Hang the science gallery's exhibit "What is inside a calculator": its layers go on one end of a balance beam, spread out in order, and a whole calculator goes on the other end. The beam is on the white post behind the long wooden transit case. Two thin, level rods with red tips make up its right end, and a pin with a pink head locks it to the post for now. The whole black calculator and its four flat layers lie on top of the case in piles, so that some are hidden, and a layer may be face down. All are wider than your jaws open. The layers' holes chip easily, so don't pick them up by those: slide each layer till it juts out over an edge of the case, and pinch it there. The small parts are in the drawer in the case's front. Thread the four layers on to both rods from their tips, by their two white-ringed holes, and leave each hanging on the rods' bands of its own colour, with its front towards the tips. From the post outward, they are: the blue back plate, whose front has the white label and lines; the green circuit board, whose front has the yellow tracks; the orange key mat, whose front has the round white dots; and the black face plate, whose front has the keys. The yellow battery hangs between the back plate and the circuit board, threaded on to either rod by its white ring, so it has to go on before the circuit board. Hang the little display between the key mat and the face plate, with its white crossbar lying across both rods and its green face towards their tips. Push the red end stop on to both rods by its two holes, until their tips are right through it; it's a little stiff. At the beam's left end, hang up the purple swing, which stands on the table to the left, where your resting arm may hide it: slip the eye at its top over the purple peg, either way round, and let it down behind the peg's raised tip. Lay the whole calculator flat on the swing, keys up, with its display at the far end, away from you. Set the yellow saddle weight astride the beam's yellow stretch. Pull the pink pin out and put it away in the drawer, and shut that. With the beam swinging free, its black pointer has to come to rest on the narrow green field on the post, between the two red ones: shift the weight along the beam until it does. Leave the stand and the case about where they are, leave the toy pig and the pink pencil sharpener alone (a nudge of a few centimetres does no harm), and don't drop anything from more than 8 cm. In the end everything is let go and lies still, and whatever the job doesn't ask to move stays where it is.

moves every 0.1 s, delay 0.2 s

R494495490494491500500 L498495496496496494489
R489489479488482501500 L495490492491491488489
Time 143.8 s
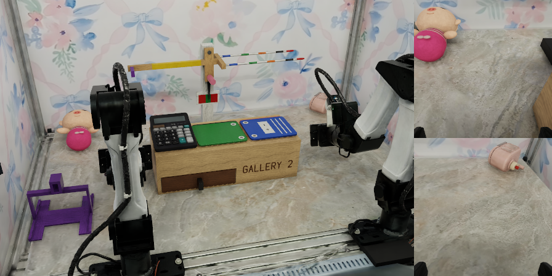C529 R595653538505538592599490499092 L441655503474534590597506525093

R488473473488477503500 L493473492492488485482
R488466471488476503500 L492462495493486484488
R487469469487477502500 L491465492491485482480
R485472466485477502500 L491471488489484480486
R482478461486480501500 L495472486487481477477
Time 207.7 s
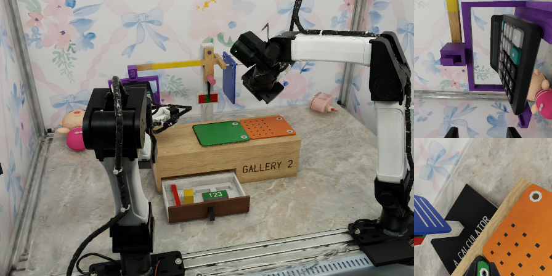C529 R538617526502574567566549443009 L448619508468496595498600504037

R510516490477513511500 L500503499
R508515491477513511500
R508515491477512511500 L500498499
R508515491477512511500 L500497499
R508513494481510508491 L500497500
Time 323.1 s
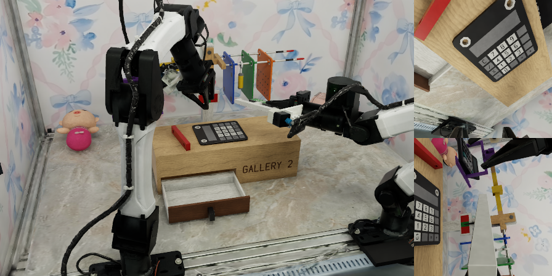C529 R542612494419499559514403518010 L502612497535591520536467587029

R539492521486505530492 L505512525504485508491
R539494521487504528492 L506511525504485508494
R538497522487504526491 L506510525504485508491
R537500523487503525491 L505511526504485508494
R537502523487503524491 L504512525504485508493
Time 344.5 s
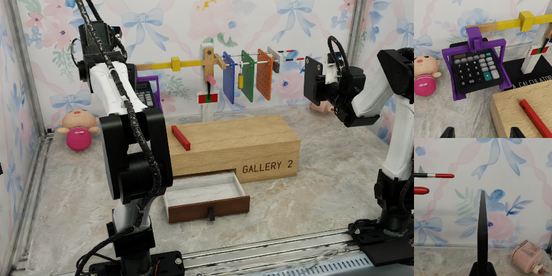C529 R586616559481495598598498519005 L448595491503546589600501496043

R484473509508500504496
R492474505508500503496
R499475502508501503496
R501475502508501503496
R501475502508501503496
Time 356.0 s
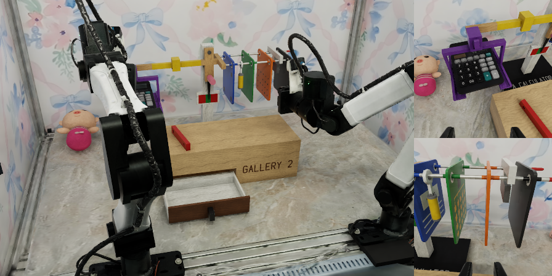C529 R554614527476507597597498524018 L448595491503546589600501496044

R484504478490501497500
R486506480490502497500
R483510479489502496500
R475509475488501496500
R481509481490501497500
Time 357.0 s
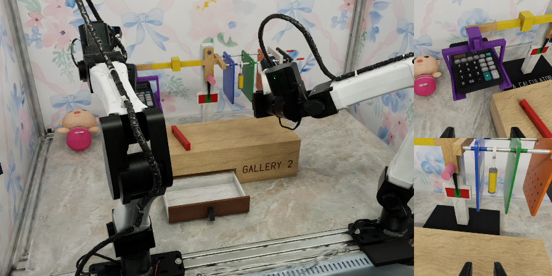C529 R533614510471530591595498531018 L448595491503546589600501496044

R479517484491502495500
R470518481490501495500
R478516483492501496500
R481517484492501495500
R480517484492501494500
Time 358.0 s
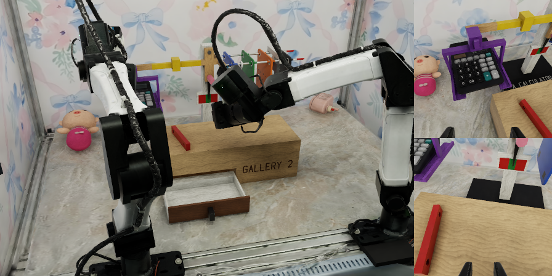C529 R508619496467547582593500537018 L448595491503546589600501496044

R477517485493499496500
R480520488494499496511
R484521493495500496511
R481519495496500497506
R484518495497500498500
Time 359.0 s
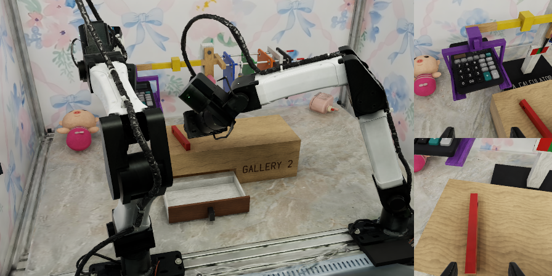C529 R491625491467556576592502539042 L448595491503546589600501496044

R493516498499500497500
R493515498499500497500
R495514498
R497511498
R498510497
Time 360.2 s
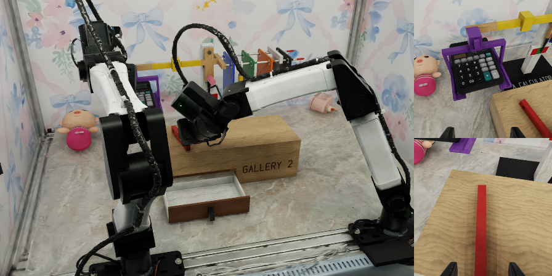C529 R487630491468558575592500540042 L448595491503546589600501496044

hold
hold
R494502511500500500490
R489504519500499500490
R488505519500499500494
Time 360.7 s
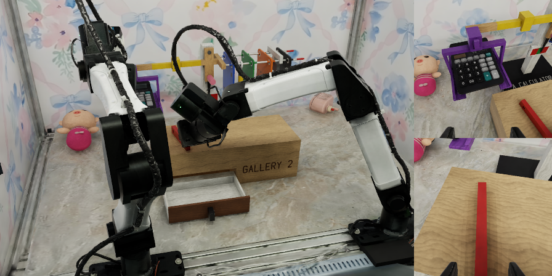C529 R487631491468558575592500540040 L448595491503546589600501496044

R491509521500499500495
R492508520
R491506517
R491505515
R492504513
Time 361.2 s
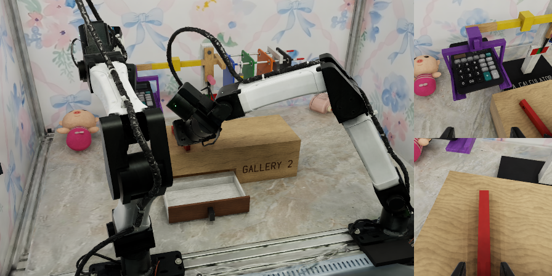C529 R484634496468559574592499540029 L448595491503546589600501496044

R493503512
R493503511501500501500
R495503512501500501494
R495504512501500501494
R497504511
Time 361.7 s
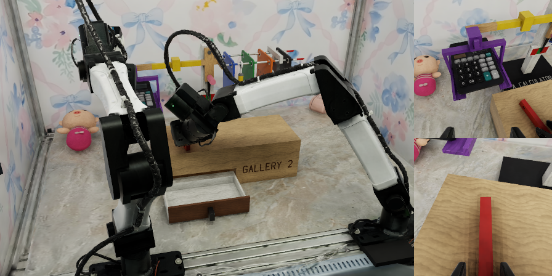C529 R482636499468559574592500540027 L448595491503546589600501496044

R498503509
R498501507
R498499505
R498500505
R498500505
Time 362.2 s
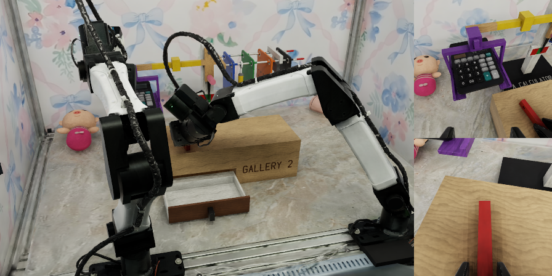C529 R481637501468559574592500539023 L448595491503546589600501496044

R498500505
R499501505
R499501503
hold
hold
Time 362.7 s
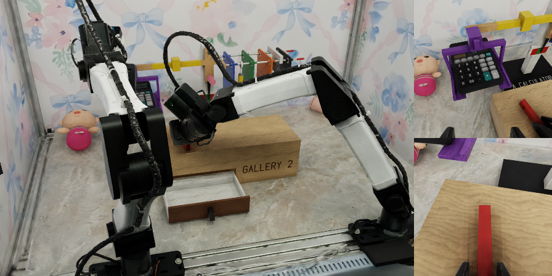C529 R481637502468558575592500540023 L448595491503546589600501496044

hold
hold
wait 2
R501501499500501499478
R501501499500501499478
R501501499500501499490
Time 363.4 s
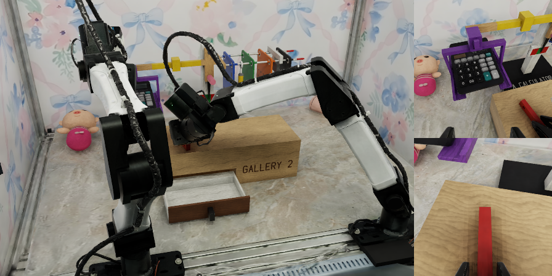C529 R481637503467558575592500540017 L448595491503546589600501496044

R501501500500501499490
R504495499500501497490
R507490499499501496490
R508475500499501497490
R507461501
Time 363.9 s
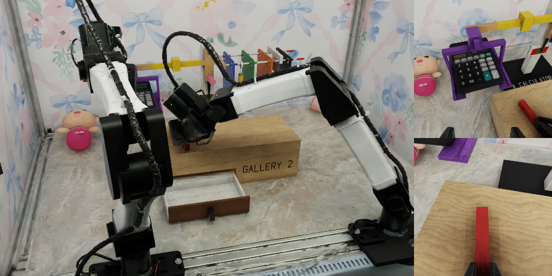C529 R481637503468559575592499540012 L448595491503546589600501496044

R520454503501501502490
R535454504501502503490
R549461506501503502490
R551460508501503503490
R549461508501503504490
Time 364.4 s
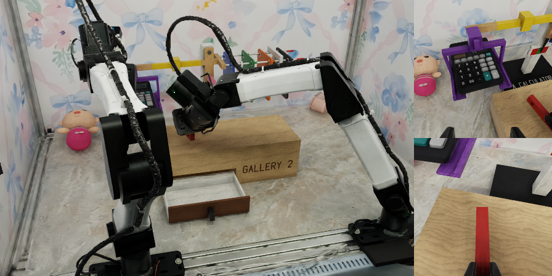C529 R486629503471560574592496539012 L448595491503546589600501496044

R547466506501502502490
R547471505
R547473504501501501490
R548475505
R547474506
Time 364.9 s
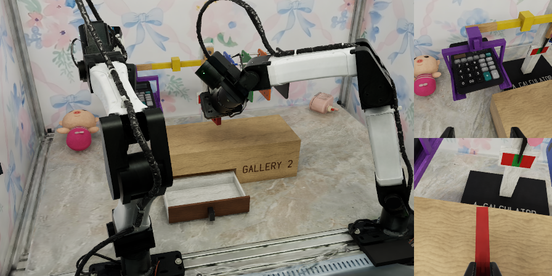C529 R504619506474560576594497534012 L448595491503546589600501496044

R546476506501500501490
R546477508
R546479508
R546482508
R545483508
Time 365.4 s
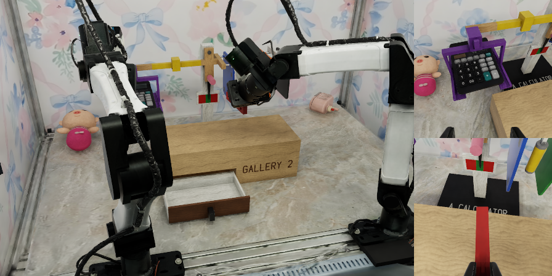C529 R521613510477560577595497532012 L448595491503546589600501496044

R544484508500498501490
R543485508
R542486508501497501490
R543488507501497501490
R542488506501496501490
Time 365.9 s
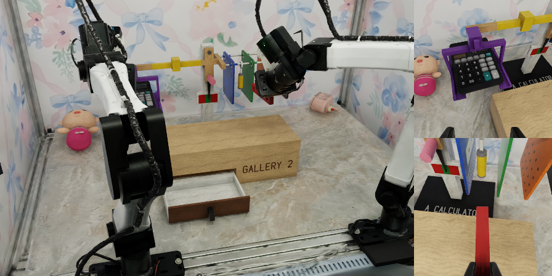C529 R540608516479560577596497529012 L448595491503546589600501496044

R541486507501496501490
R540486506501496501490
R539488505501495501490
R538489505501495501490
R538489505501495501490
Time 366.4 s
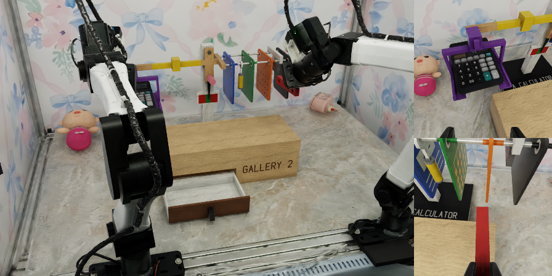C529 R556605522480560577596497527012 L448595491503546589600501496044

R537488505502495501490
R536488506502495501490
R535487507503496501490
R532486507503496501490
R527483513504497502490
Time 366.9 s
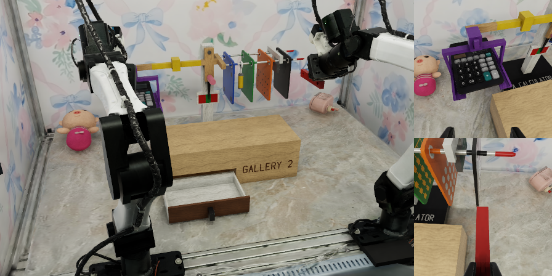C529 R576602529483561577597497524012 L448595491503546589600501496044

R524479520505498502490
R517477522506498502490
R507481529506498502490
R498484535506498502490
R494482540507499502490
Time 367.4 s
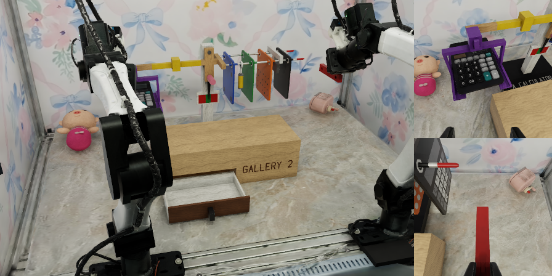C529 R589601537487562577598497519012 L448595491503546589600501496044

R491481540507499502490
R490479534508499502490
R491478528508499502490
R491480523507500502490
R493481515507500502490
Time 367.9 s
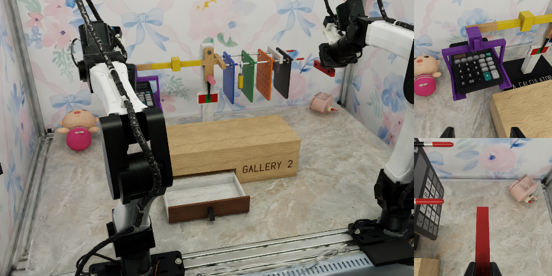C529 R588602550487563576598497519012 L448595491503546589600501496044

R493481512507499502490
R492482510506499502490
R491481511506499502490
R490482510506499502490
R491484509506499502490
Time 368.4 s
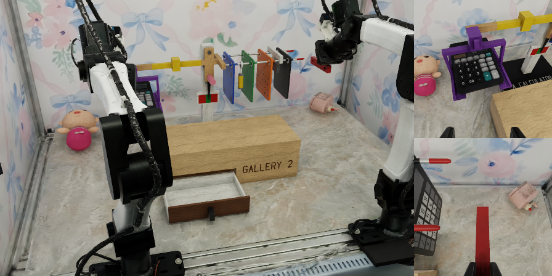C529 R586601557487562577598497519012 L448595491503546589600501496044

R491485508506499502490
R491484509506499502490
R493482507506499503490
R494481505506499503490
R496482503506500503490
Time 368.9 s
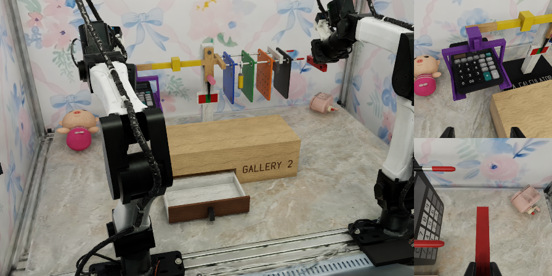C529 R584601560487563577598496519012 L448595491503546589600501496044

R496482502506499503490
R496484502506499502490
R496484502506499502490
R496484501505499502490
R497486500504499502490
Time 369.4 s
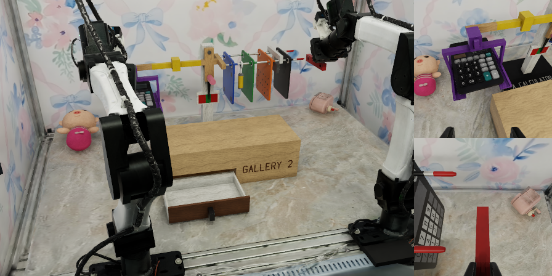C529 R584600560487562578598497519011 L448595491503546589600501496044

R498488499503500502490
R499492499
R500495498
R500496498
R501496498
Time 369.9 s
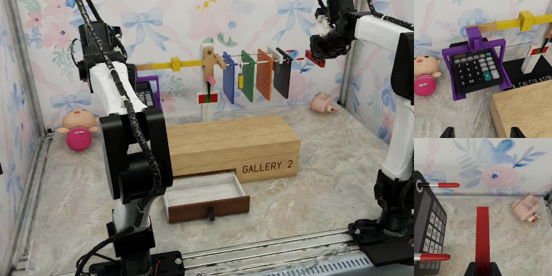C529 R583598561486559579598498519011 L448595491503546589600501496044

R501497498
hold
hold
R500502500
hold
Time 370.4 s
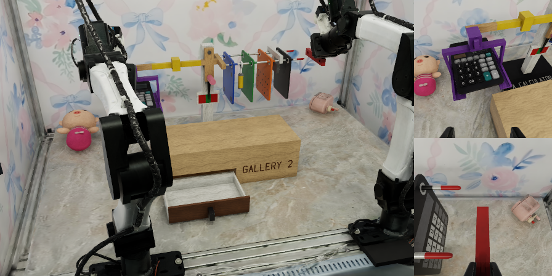C529 R583596561486558580598498519011 L448595491503546589600501496044

R500502500
hold
R500502500
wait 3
R497502507
R495503514
R493503521
R492510524
R492514524497500499490
R492514522496500499490
R494512517497501499490
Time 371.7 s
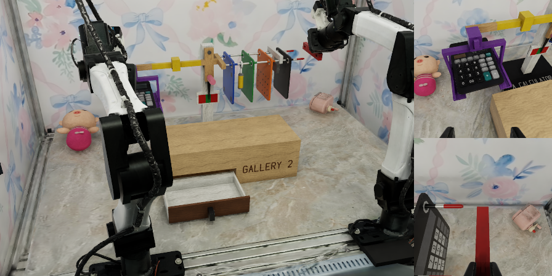C529 R581594566485556582598498519012 L448595491503546589600501496044

R495511514497501499490
R496513511497501499490
R496513512497501499490
R498515510497501498490
R496516507496501498490
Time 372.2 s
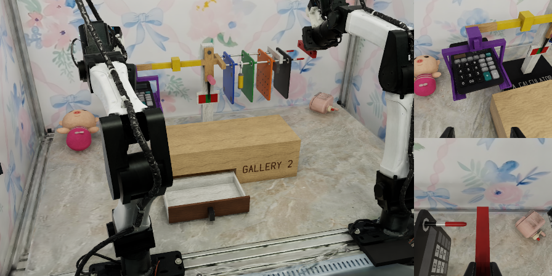C529 R578594572484555582598499520012 L448595491503546589600501496044

R495517504496501498490
R494517503497501499490
R496517503497501499490
R499517504497501499490
R501517504497501498490
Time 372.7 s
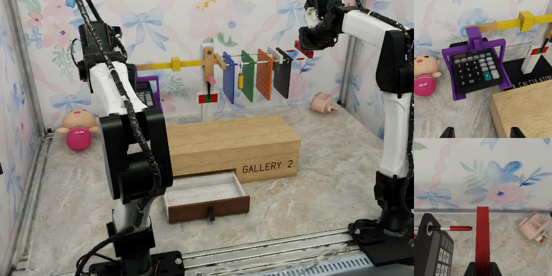C529 R576594572484556582598499520012 L448595491503546589600501496044

R501517504497501498490
R501517504497501498490
R501517504497501498490
R501516504497501498490
R500514503497501499490
R500509502
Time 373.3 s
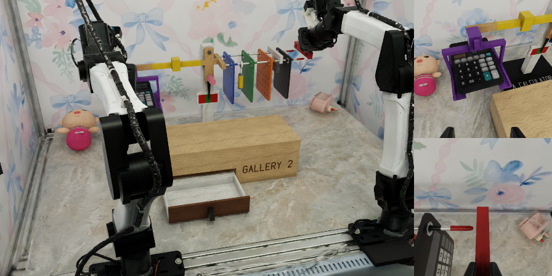C529 R576595573484556582598498520012 L448595491503546589600501496044

R500502500
hold
R500498499
R500498499
R500498500
R500497500
R500497499
R500497499
R500497499
R500497500
R500496500
R500495499
R500495499
R500496499
R500496499
R500496499
R500496500
R500496499
R500496499
R500498499
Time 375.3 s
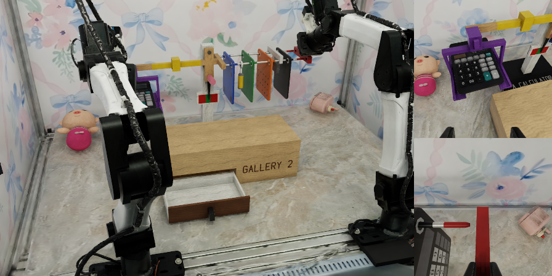C529 R576599574486558580598498519012 L448595491503546589600501496044

hold
hold
hold
hold
R499499500
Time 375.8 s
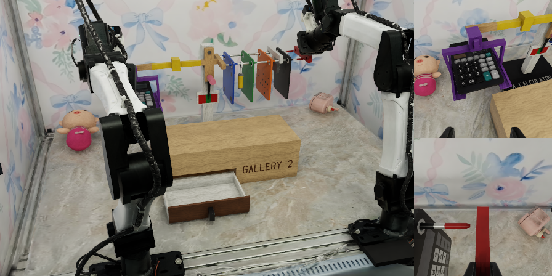C529 R576598573486558580598498519012 L448595491503546589600501496044

R498499500
R498499500
hold
R498501500
R497501499
R495500499
R495501499
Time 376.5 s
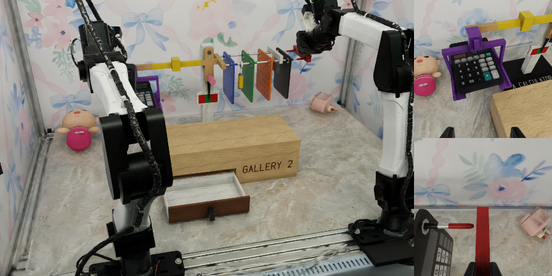C529 R575598573485558580598498519012 L448595491503546589600501496044

R496501499
R495502500
R494502500
R493502499
R491502499
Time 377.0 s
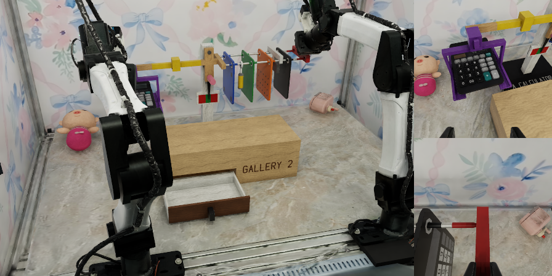C529 R574598573487558580598497518012 L448595491503546589600501496044

R489502499
R487502498
R486502498
R483502498499497502490
R481502497499496502490
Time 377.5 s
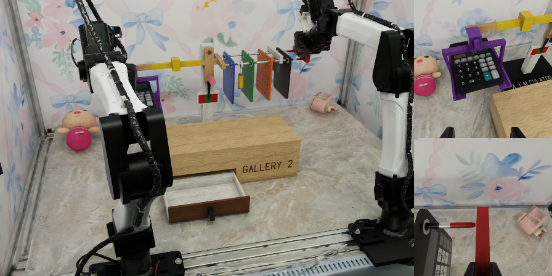C529 R574598573490558581599496516012 L448595491503546589600501496044

R481501497499496502490
R481502497499495503490
R481501497499495503490
R481502497499495503490
R481501497499495503490
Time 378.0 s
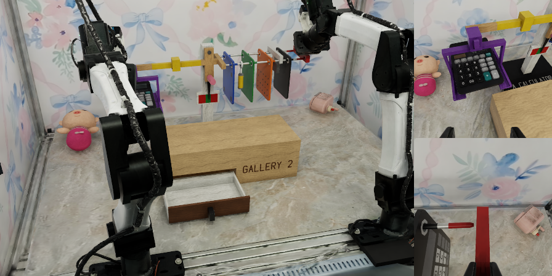C529 R575598573492558581599494514012 L448595491503546589600501496044

R481502497499495503490
R481501497499495503490
R482502497499495504490
R482501497500495504490
R483501497500495504490
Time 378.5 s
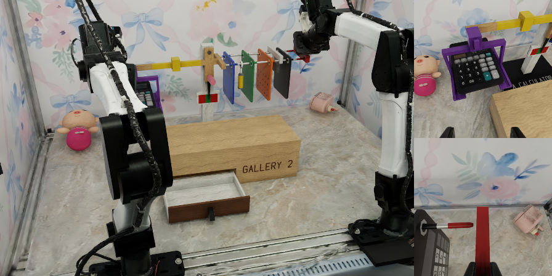C529 R574598573493558581599494513012 L448595491503546589600501496044

R486499498500495503490
hold
R508499503
R510499503
R510499503
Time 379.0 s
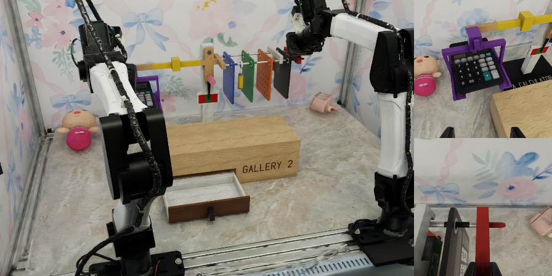C529 R567599571485558580598498520012 L448595491503546589600501496044

R510499503501502498490
R509499503501503498490
R508499502501503498490
R507499502501502498490
R506499502501502498490
R506499502
R503499501
R500499500
R500499500501502499514
R500499500501502499507
R501499501501502499505
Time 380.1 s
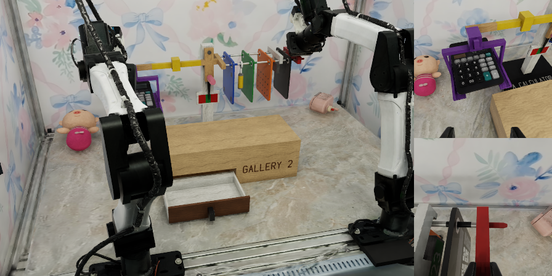C529 R567599571483559579598499521012 L448595491503546589600501496044

hold
hold
hold
hold
hold
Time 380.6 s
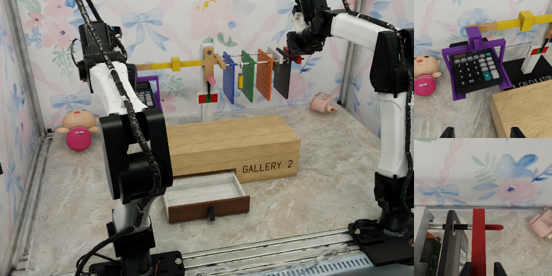C529 R568598572485558580598498520018 L448595491503546589600501496044

hold
R503498491499501499500
R505494483498501499500
R507488474
R509484467
R508484458498502500500
R506488453498502501500
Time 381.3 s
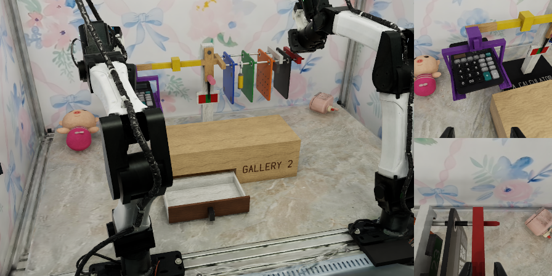C529 R569594569486557581598497519018 L448595491503546589600501496044

R494499445501503502500
R485507442505503503500
R471516446506503504500
R464517455506503504500
R454516471506504504500
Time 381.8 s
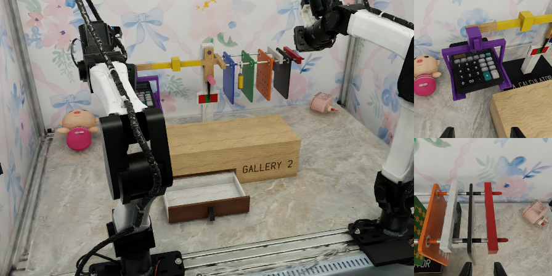C529 R567588547486552584598497518018 L448595491503546589600501496044

R448519480504504504500
R442520488504505503500
R437525493502505502500
R435528494501504501500
R434522493502504502500
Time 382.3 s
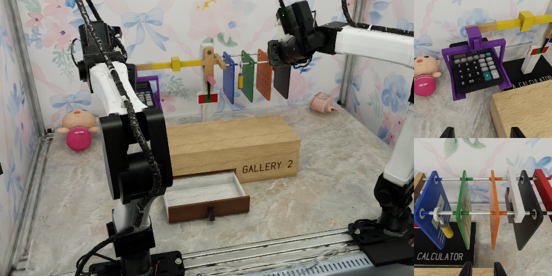C529 R545592533482545588598500520018 L448595491503546589600501496044

R434516493503502503500
R432515492503500503500
R445518504502500502506
R458522514502501501506
R477526527501503499514
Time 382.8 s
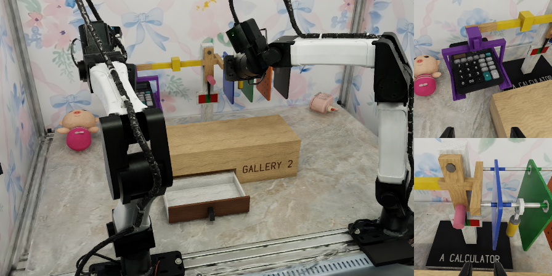C529 R516600528480542588597501522019 L448595491503546589600501496044

R488528535500503498511
R496522528499503498506
R499516517
R496511505
R495509502
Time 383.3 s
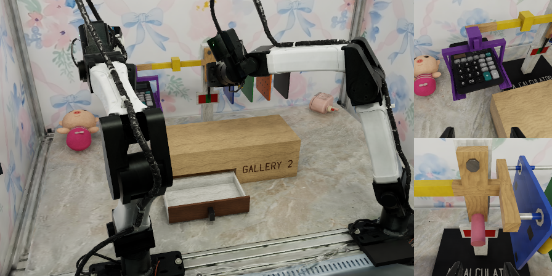C529 R508606537483540590598501519034 L448595491503546589600501496044

R495510501
R495511501498498498500
R496511501498498498500
R496510501498498498500
R498507500
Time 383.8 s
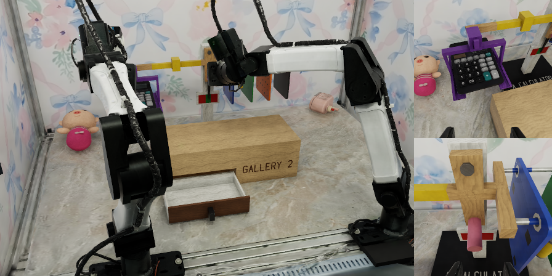C529 R508607538483540590598501518034 L448595491503546589600501496044

R499503500
hold
hold
hold
hold
